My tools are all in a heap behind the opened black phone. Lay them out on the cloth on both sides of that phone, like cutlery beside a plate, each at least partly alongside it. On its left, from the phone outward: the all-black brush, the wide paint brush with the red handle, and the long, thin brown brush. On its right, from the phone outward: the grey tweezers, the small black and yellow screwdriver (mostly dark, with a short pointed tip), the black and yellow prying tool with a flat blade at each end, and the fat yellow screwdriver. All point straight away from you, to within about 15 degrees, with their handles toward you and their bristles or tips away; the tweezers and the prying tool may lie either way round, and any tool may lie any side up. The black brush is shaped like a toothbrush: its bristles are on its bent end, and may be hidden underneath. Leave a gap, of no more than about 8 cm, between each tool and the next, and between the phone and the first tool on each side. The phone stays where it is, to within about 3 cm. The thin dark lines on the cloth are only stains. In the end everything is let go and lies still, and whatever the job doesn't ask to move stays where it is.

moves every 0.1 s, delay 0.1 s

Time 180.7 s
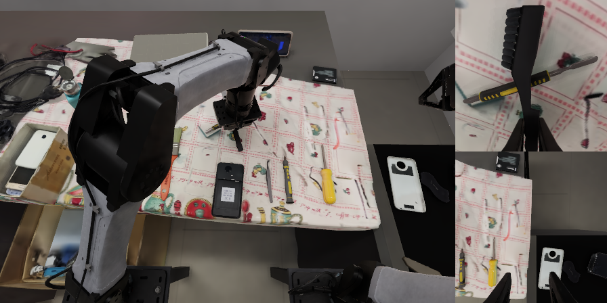C565 R596587315498592540600502500042 L507633331491599507595506529017

L501492501
L501494500
L501494500
L501495501
L501498501
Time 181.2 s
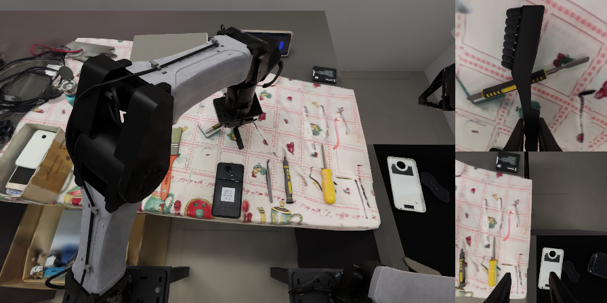C565 R596587315498592540600502500042 L507631331492599508595505529017

hold
hold
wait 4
R490504502498503500500 L501497500
R480509505497505500500 L500493499
R468514508495509500500 L495492493499502499490
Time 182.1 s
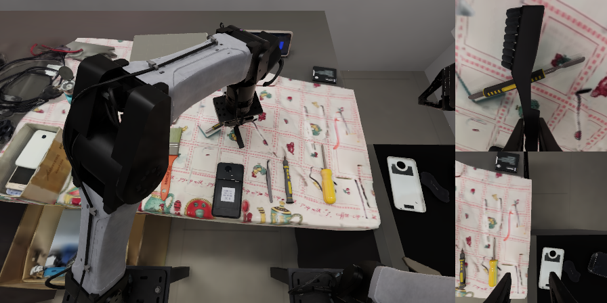C565 R594587316498592538600503498042 L507630331492599509595505529017

R462516509495512500500 L490493485498504500490
R464514509496516499500 L485495477498505500490
R477509506498515498500 L488498481498504499490
R479509506498516498500 L485501477498505499490
R476511508497516498500 L482504474497507498490
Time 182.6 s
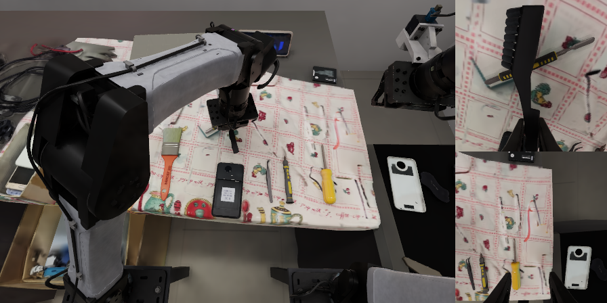C565 R579594319500595532599504489042 L504627325494599508597504524017

R469515510496517499500 L475505466496508498490
R475515508496514499500 L481502476497506498490
R477517508495515499500 L482502478498506498490
R475516509496516499500 L481504475497507498490
R469517511495517499500 L475507466496508498490
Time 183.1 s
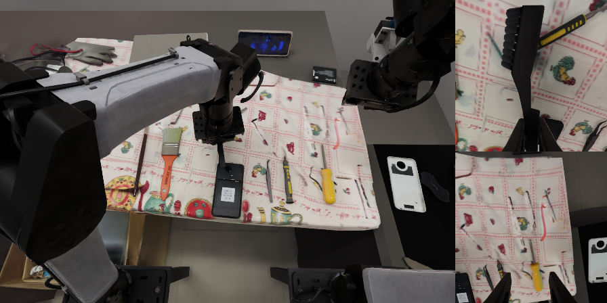C565 R566599322503597525597503475042 L496627314496600505599503515017

R475512510497514499500 L479505473496507499490
R476510511498515499495 L483506478497506498490
R474510509497516499495 L485510479497506498490
R468512511496516499500 L480515473496506499490
R474511508496513499500 L484512478497505499490
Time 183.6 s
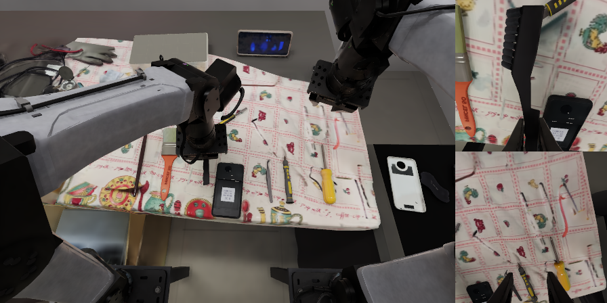C565 R552605326504598520592504462037 L488628303498600501600502507017

R475512506496514499500 L490515487498504499490
R474512506496515499500 L495521493
R468514509495516499500 L494528493
R474513505495512499500 L494525493
R474514504495513499500 L496520496
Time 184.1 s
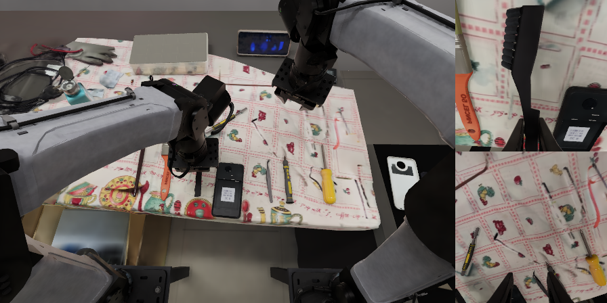C565 R538610330504599515586504449037 L485633300498600501600502503017

R473513503495514500500 L498517498
R466515507495515500500 L497518497
R471514503495512500500 L495519495496500501490
R471515501494512501500 L495517494496500502490
R471515501493513501500 L495515494496500502490
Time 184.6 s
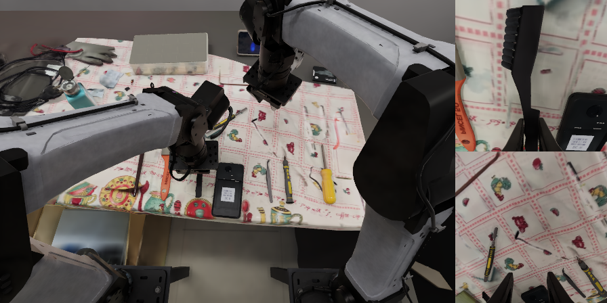C565 R526615333503599511578504438037 L486635301500600503600500503017

R464517504493514502500 L495513493496499502490
R471516500493511501500 L495513493496499501490
R473516496493510500500 L495513493496499501490
R478513496493510500500 L495512493496499501490
R479512499494510500500 L497507496
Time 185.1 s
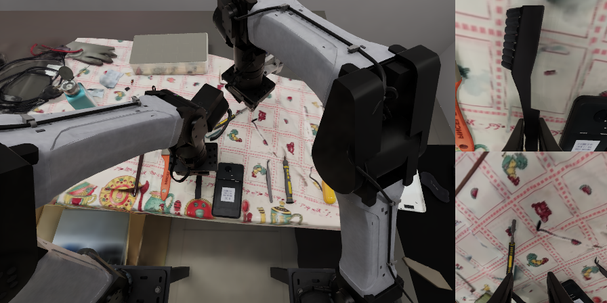C565 R514620338500600507569505428037 L485637299499600501600501503017

R481513496494508500500 L499502499
R485513493494507499500
R488511493494506498500
R490509494495505498500
R492509495495504498500
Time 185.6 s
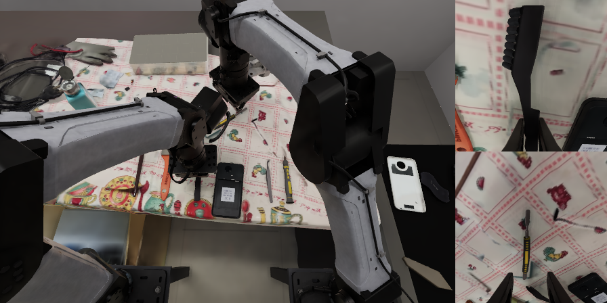C565 R507623339498600505562506422037 L484638299499600500600501504017

R494509493495503498500
R493510494495503498500
R493510493495503498500
R495509493495502497500
R498508492495501497500 L500500500500500501519
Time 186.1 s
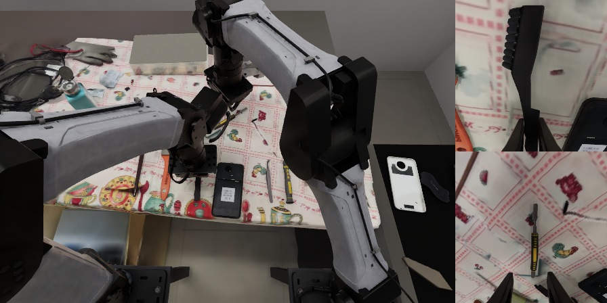C565 R504624340496600504559506420037 L484638299499600500600501504017

R500507491496500497500 L500500500500500501519
R501507491496500497500 L500500500500500500516
R502507491496500497500
R502507492496500497500
R502507492496499497500
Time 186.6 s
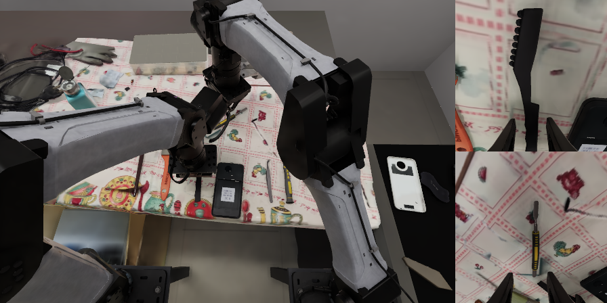C565 R503624339496600503559505419037 L484638299499600500600501504034

R502506494497499497500
R502505496498500498500
R502502499
hold
hold
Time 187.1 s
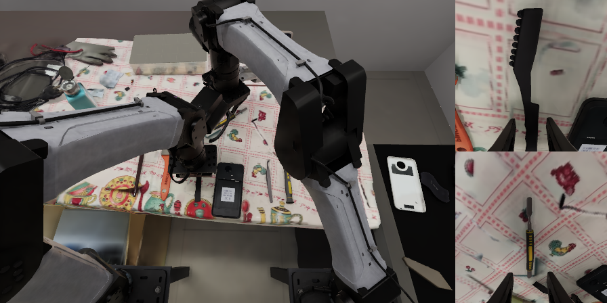C565 R503625338498600500559501419037 L484638299499600500600501504034

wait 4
L500490500
L500481500
R500509501 L497467502501500500500
R500518501 L495454507504501499500
R499518502 L494457506505501499500
R497517506 L484462508507501500500
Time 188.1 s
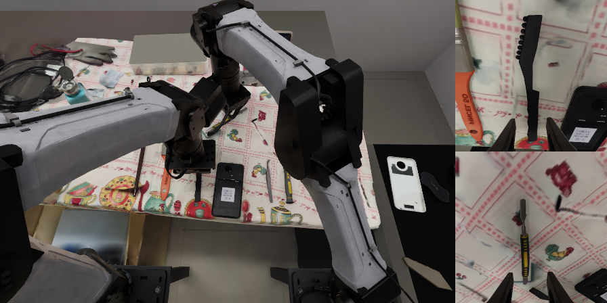C565 R505631336501600497559497419037 L484629300499600501600500504034

R495516509504500503500 L474468510508501501500
R496521508503500503500 L467468514510501502500
R496518507503500503500 L464466518513502502505
R494512508503499503500 L465466519515504502505
R494510507503499503500 L465467520515504502500
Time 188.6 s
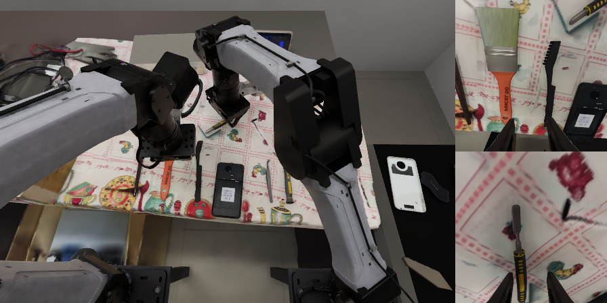C565 R504638336501600497559497419037 L472618305500599511600499505038

R495507506503499503500 L464468520515504502500
R496505505502499503500 L465469520515505502500
R496501505502499503500 L466469520515505502500
R495500505502499503500 L478475517513505502500
R495500505502499503500 L482476517512505501505
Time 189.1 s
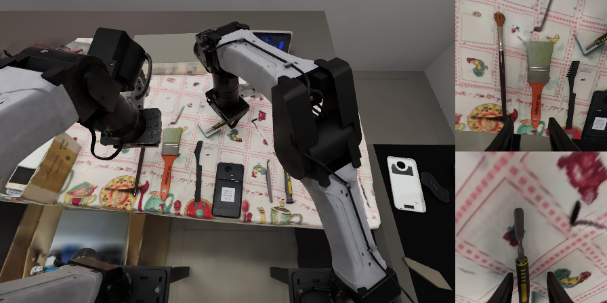C565 R504639336500600498559498419037 L458610309499597523600500505038

R495500505502499503500 L485476518512504501505
R495500505502499503500 L483475519513503500500
R495500505502499503500 L486473519513503500500
R495500505502499503500 L490474518513503500500
R495500505502499503500 L493476517512503500500
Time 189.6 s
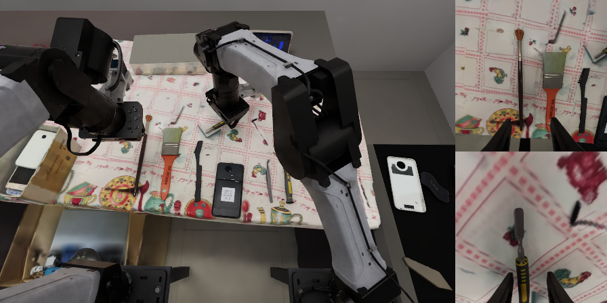C565 R504639336500600498559498419037 L451606312498596529600501503042

R495500505502499503500 L497480514510503499500
R496500505502499503500 L497480514510502499500
R496500504 L497480514510502499500
R497500503 L495479515511502499500
L495478515511502499500
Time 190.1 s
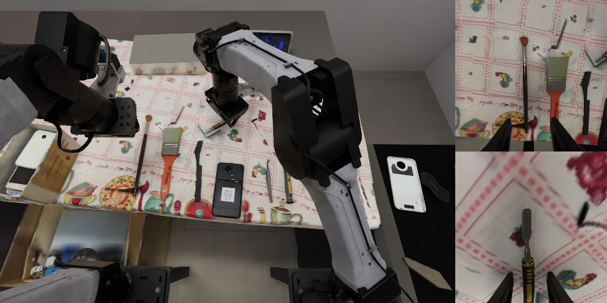C565 R503639338499600500559501420037 L449605313498595532600501502042

L496478515511502499500
L499480514510502499500
L500481512509501499500
L501482511509501500500
L501482511509501500500
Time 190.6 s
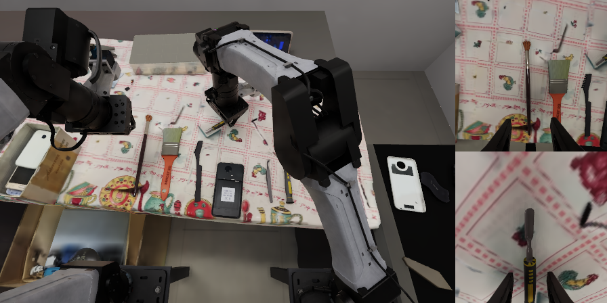C565 R503639338499600500560501420037 L448604314499594534600501501042

L501483511509501500500
L501483511508501500500
L501485510507501500500
L501490507505500500500
L501497503
hold
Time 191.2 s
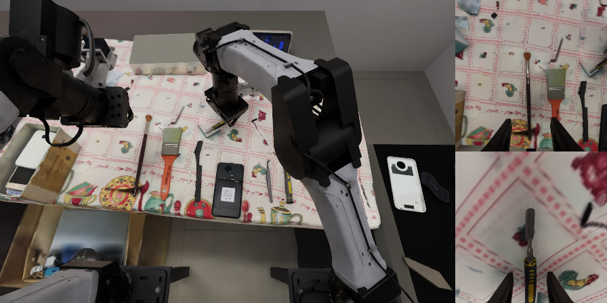C565 R503639338498600500560501420037 L448599317499591541600501500042

L501502500
L500502499
L500502499
L500502499
L500502499
L500502499
L499502499
L499502499
L499502499
L500502499
L500502499
L500502499
L500502499
L500502499
L500502499
R500500499500500500463 L500502499
R500500499500500500463 L500502499
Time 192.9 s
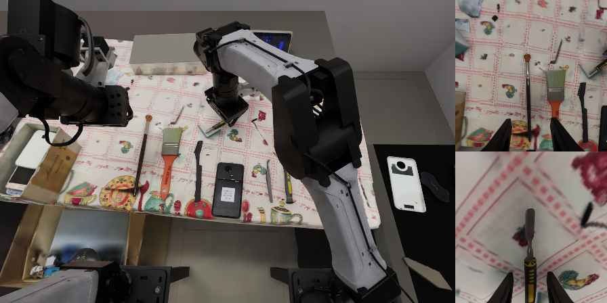C565 R502639338497600501560503420015 L448599317499591541600501501042

R502500496498501499485 L500502499
R503499496498501498490 L500502499
R502499496498501498490 L500502499
R503499496498501498490
R502499496
R502499497
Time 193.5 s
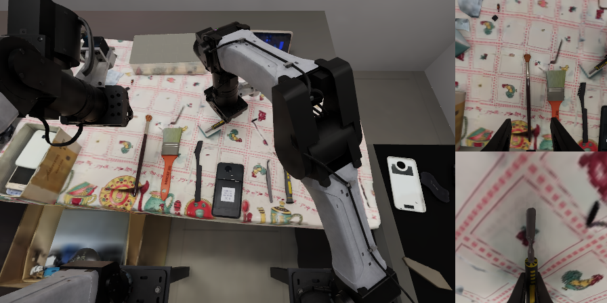C565 R503639338497600500560502420011 L448599317499591541600501501042

hold
hold
R499493503
R498486504
R499479503
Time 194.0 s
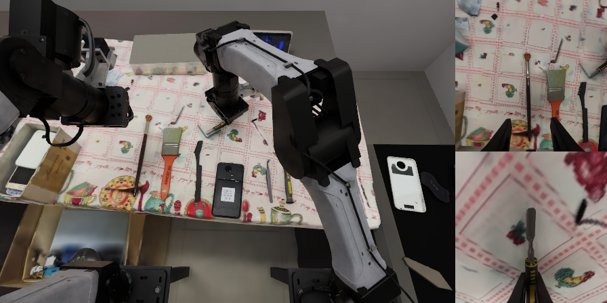C565 R503638337498600498559499419011 L448599317499591541600501501042

R499476502
R500484500
R501490499
R501496499
R500497500
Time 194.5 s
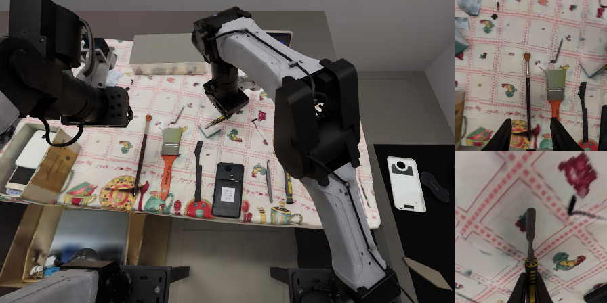C565 R503633337498600498559499419011 L448599317499591541600501501042

R499497502
R499497502
R500497503
R500497503
R500497503
R499497503
R499497502
R500498502
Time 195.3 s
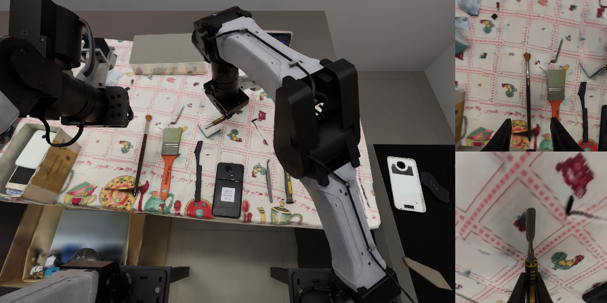C565 R503633337498600498559500419011 L448599317499591541600501501042

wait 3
R499494500
R500490500
R510489492501494501490
R520489483500489500490
R530490474500484500490
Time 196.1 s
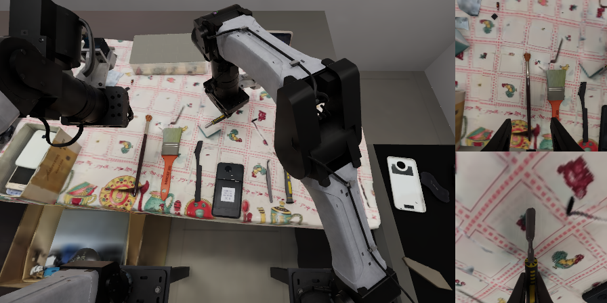C565 R505633334500600496562497422011 L448599317499591541600501501042

R534486479503481502490
R530486486505482504490
R530490486505480504490
R529493484505479503490
R527496483504480502490
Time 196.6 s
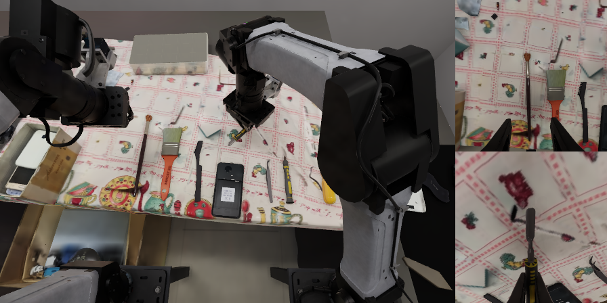C565 R519630324500600495577497436011 L448599317499591541600501501042

R529494483504479503490
R530494482504478503490
R529495482504480502490
R530495481504479502490
R530496480504478502490
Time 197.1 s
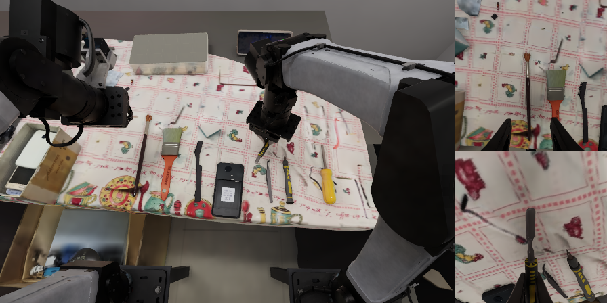C565 R531630315499600496589499455011 L448599317499591541600501501042

R529497480503479502490
R530496479503479502490
R530497479503477502490
R528498479502479502490
R528501479502479502490
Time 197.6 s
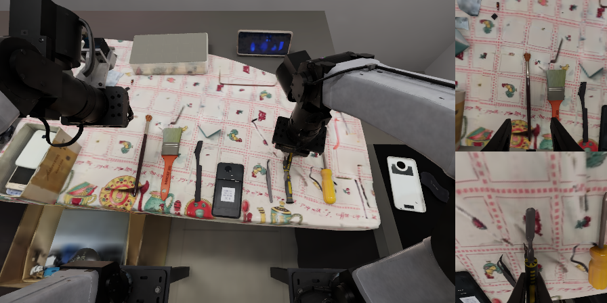C565 R544629305499600497597500476011 L448599317499591541600501501042

R525505481502480502490
R522507482501482501490
R514511489502486501490
R507514495502489502490
R503515497502493502490
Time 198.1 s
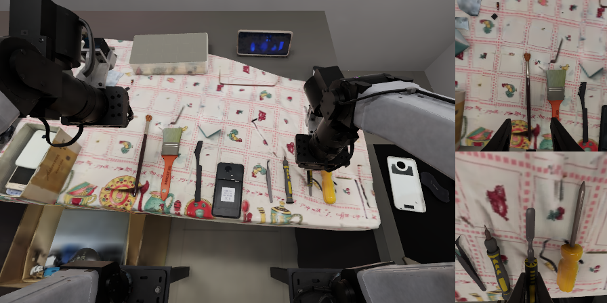C565 R552632299499600496600500493011 L448599317499591541600501501042

R502514499502495502490
R502512500502496502490
R502511499502497502490
R501512499
R500512498
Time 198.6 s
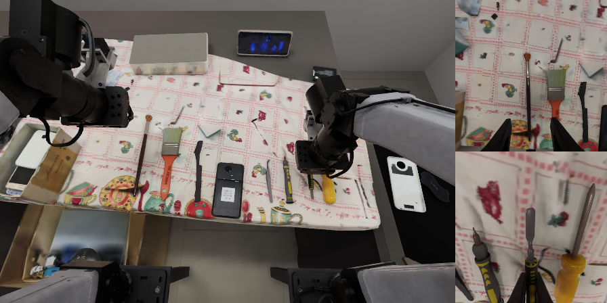C565 R553635299499600498600501497011 L448599317499591541600501501043

R499513499
R499512498
R500510497
R500508497
R500507496
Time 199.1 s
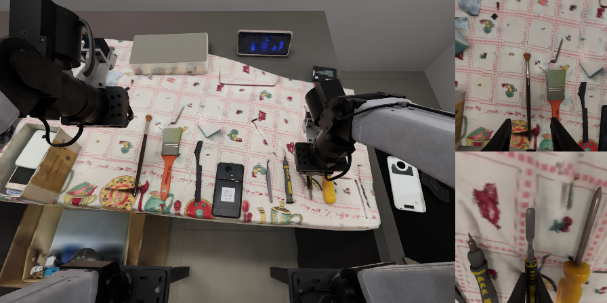C565 R552637299499600500600501498011 L448599317499591541600501501043

R500507496
R500507495
R500506496
R499504498499500501519
R498501500500500501519
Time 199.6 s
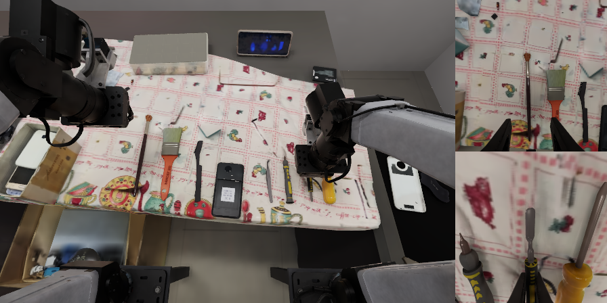C565 R553639299499600498600501498013 L448599317499591541600501501043

R498500500500500501516
hold
hold
hold
hold
hold
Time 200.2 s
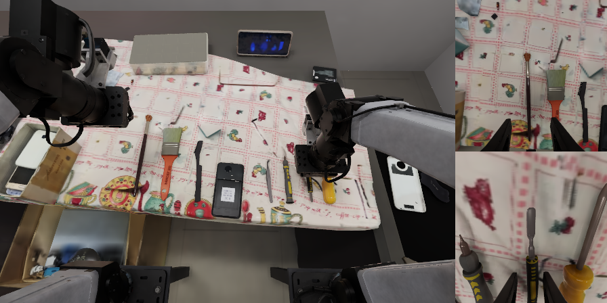C565 R553639299498600499600502498029 L448599317499591541600501501043

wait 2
R500491499
R500482499
R501465502501500500500
R502449508505500500500
R508439518513500500513
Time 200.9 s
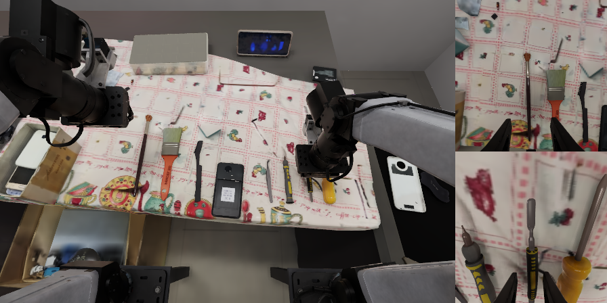C565 R553633299498600498600502498029 L448599317499591541600501501043

R514438522517500500513
R519441524520499499524
R521443528522499498518
R520445530523498498527
R519445531524498498518
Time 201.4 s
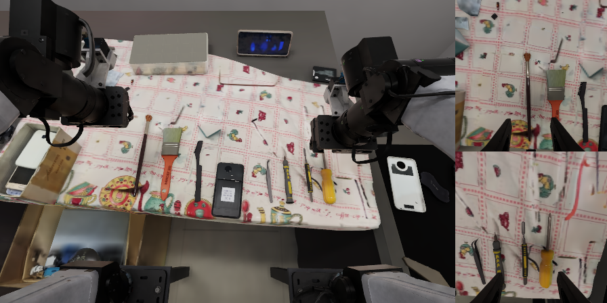C565 R559613308497598521600503498067 L448599317499591541600501501043

R515455526520498498527
R510463523517498498518
R504473517513498499510
R502479514510499499500
R501481512509499499500
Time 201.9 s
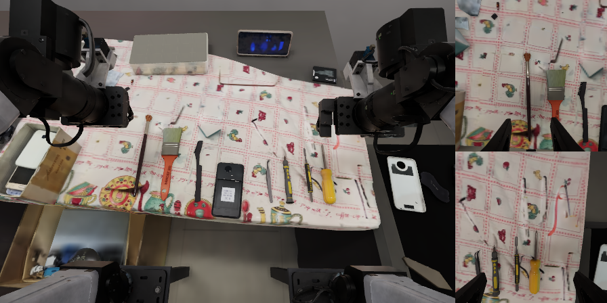C565 R562605313498595532600502500094 L448599317499591541600501501043

R501481511508500500500
R501481511508500500500
R501481511508500500500
R501484509507500500500
R501489506505500500500
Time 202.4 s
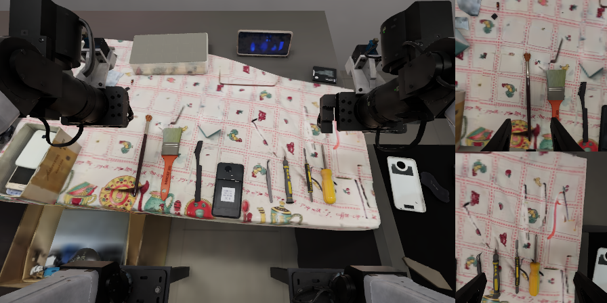C565 R562601315498593537600502500094 L448599317499591541600501501043

R501495503
hold
hold
hold
hold
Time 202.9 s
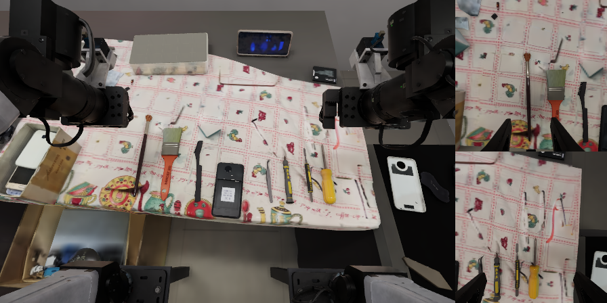C565 R563600315498592539600502500094 L448599317499591541600501501043

hold
hold
hold
hold
hold
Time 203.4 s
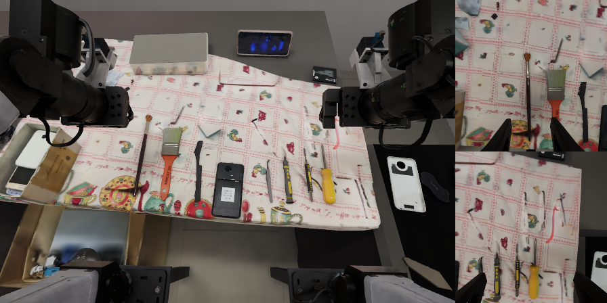C565 R563600316498592539600502500094 L448599317499591541600501501043

hold
hold
hold
hold
hold
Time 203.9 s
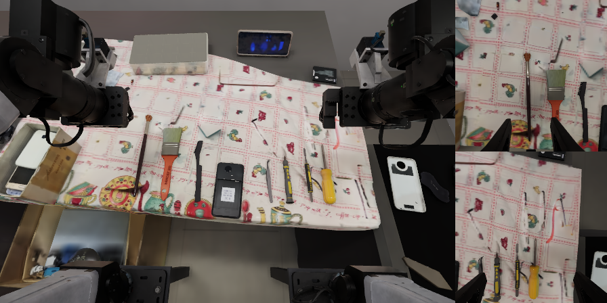C565 R563600316498592539600502500094 L448599317499591541600501501043

done
